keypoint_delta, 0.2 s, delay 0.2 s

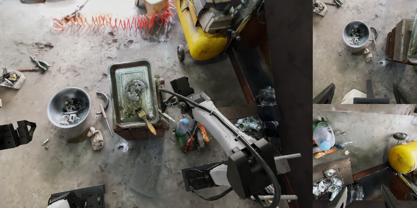R 145 741 268, 18 90 41, -15 -38 91, 50. L -427 514 92, -9 88 47, 98 1 18, 92. Camera 1156, 0 95 32, 100 0 0

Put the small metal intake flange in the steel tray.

R567530490460506487510514478 L500500500500499500500500500
